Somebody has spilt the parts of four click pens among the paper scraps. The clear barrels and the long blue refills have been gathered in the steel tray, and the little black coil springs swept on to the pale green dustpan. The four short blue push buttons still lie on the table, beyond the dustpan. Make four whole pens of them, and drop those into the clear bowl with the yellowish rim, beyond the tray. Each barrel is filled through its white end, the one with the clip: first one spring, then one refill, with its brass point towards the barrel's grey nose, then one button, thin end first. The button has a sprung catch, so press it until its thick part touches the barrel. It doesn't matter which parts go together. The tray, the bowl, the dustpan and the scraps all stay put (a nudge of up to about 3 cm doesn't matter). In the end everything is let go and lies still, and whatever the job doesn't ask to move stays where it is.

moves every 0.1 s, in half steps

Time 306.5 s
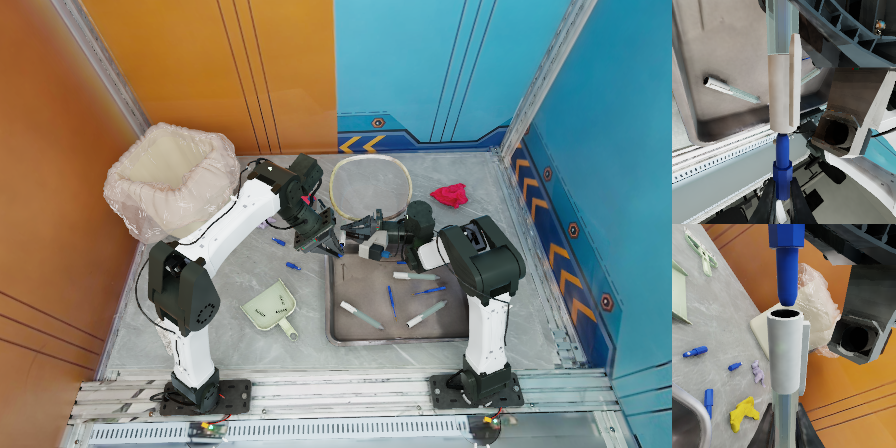C557 R499688371400500505502412548014 L499676347561574473579445527011

L501504502
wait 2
L501504504
L503504508
L502506511
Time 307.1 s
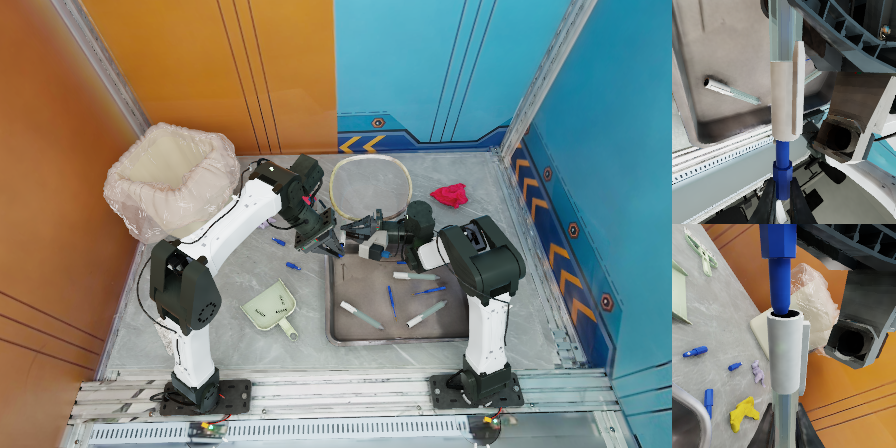C557 R499688371400500506502412548014 L500677347561574472579445527011

L501504512
L500504514
L499506516
L499510523
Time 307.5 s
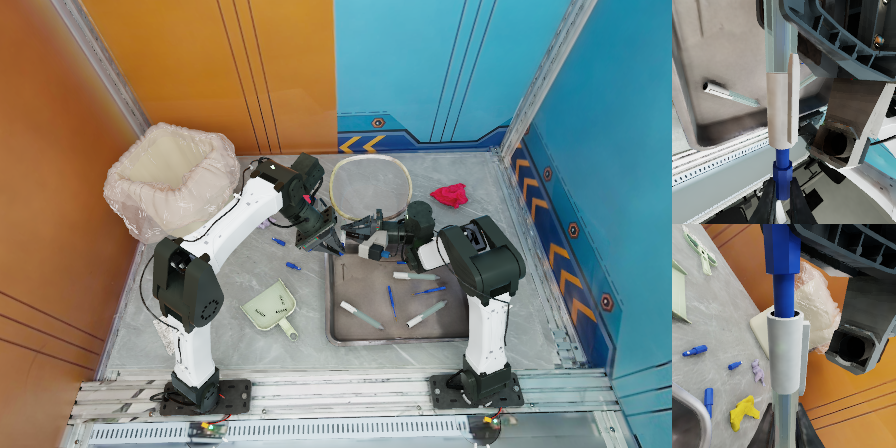C557 R499688372400500506503412548014 L500677348562574472579445527011

L499514527
L501522540
R499498496 L501528548
R496496491 L501532550
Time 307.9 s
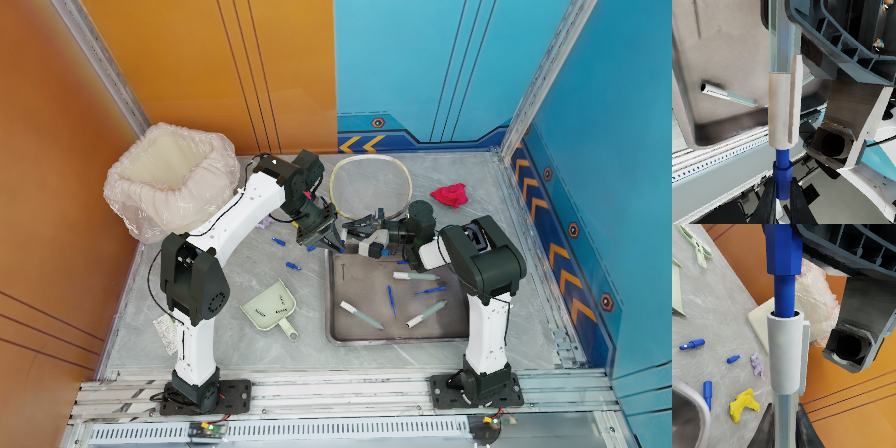C557 R500689374401501510504413549014 L500677351562572470578445529011

R494494487503492501490 L499532544507500503491
R491492484504490502490 L498532540509500503491
R490490482507490503490 L497530538512500504491
R490490482507490503490 L499530537515498504491
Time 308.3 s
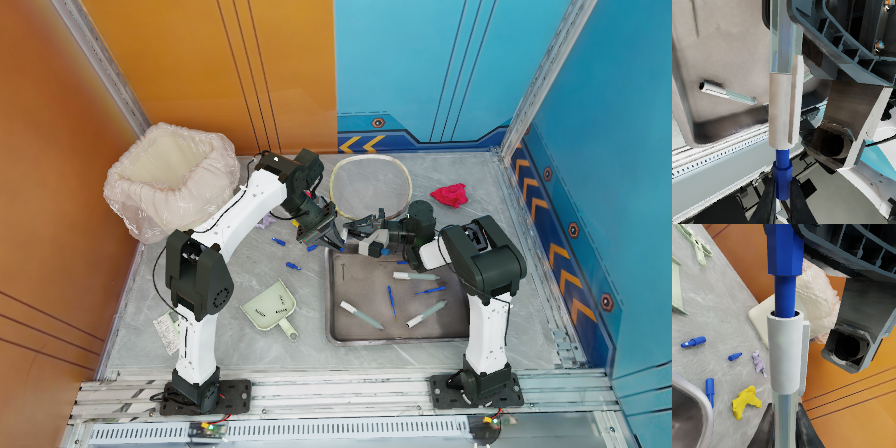C557 R500690374401502511504414551014 L500677351563571467578445530011

R490490482507490503490 L499526530515498504491
R490490482507490503490 L497522524515498504491
R490490482507490503490 L498520518515498504491
R491488484507490503490 L497516514515498504491
R494490487507492503490 L496514512516498506491
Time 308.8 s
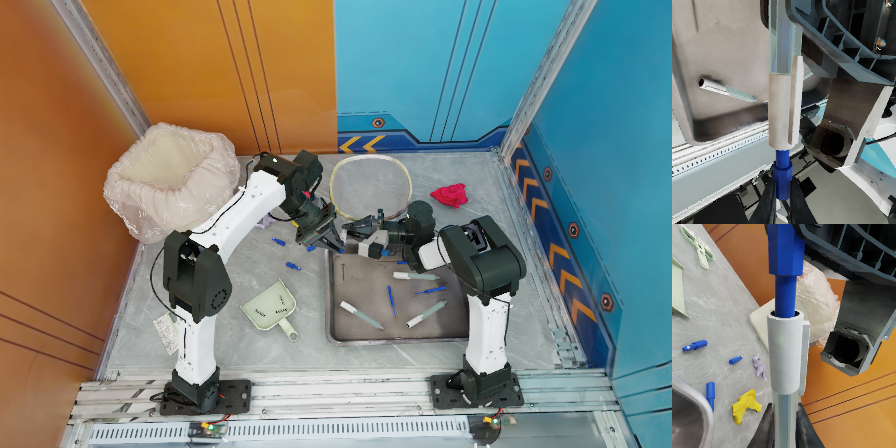C557 R499689373400501508503413549014 L500677350563570467578445530011

R496492491504494502490 L499514513516498506491
R499496498 L500512510516498506491
R506502513497506499490 L500504507512498504491
R506502513497506499490 L500504510512498504491
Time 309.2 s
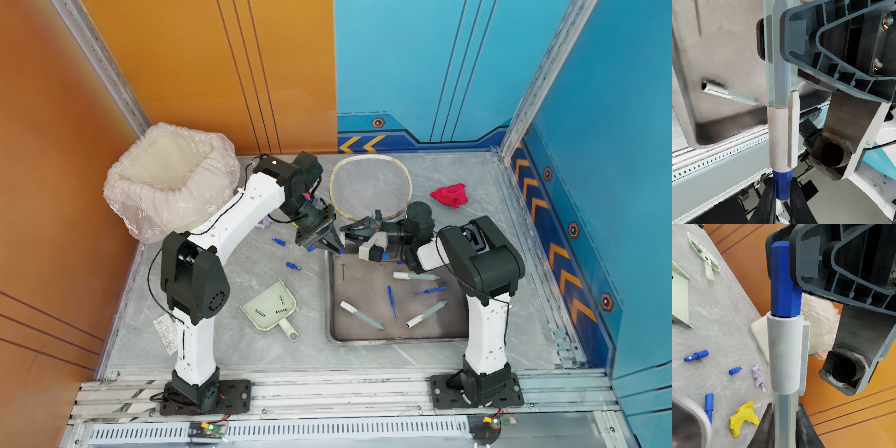C557 R498688370400500504502412547014 L500678350563571468578444529011

R506504513497506499490 L498504511511498505491
R505504514497506499490 L498506511511498505491
R506504513497506499490 L498506511511498505491
R505504511497506499490 L500504510511498505491
R502502511499506498490 L497504509511498505491
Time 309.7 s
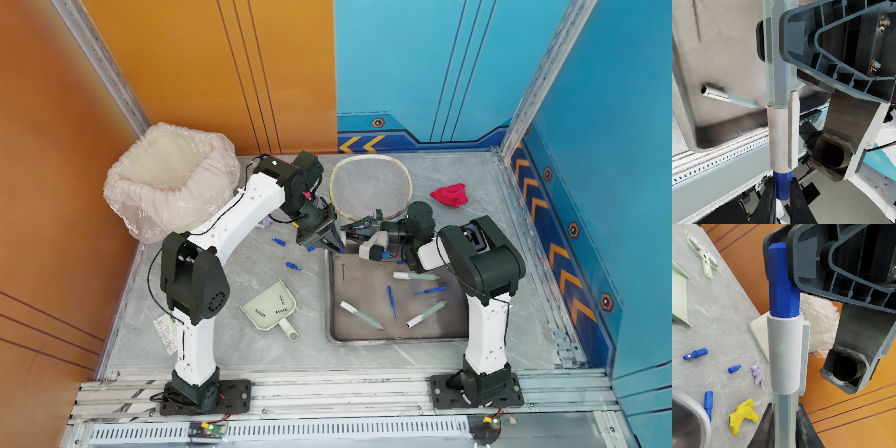C557 R499688371400500505502412547014 L500678351563572470578444528011

R501504509 L497504507506498505491
R502504506 L496504505505498504491
R501502504
hold
